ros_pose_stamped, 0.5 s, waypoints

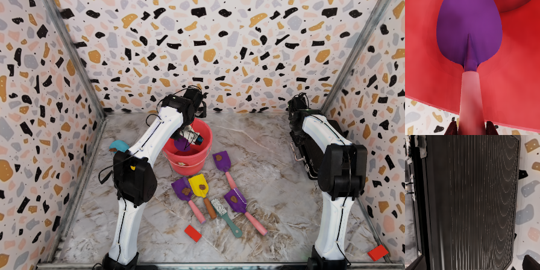R 493 -410 130, 27 -64 -72, 0 -75 67, 84. L 471 180 204, 44 36 -82, -85 46 -26, 21. Camera -132 58 876, 65 0 -76, 0 -100 0
right_pose: {position: {x: 0.4933, y: -0.4101, z: 0.1301}, orientation: {x: 0.926, y: 0.050, z: 0.124, w: 0.353}}
right_gripper: {position: 0.0841}
left_pose: {position: {x: 0.4709, y: 0.1796, z: 0.2040}, orientation: {x: -0.520, y: 0.800, z: 0.033, w: 0.298}}
left_gripper: {position: 0.0206}

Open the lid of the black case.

right_pose: {position: {x: 0.4937, y: -0.4068, z: 0.1241}, orientation: {x: 0.930, y: 0.053, z: 0.124, w: 0.341}}
right_gripper: {position: 0.0835}
left_pose: {position: {x: 0.4720, y: 0.1841, z: 0.2058}, orientation: {x: -0.523, y: 0.794, z: 0.043, w: 0.306}}
left_gripper: {position: 0.0000}
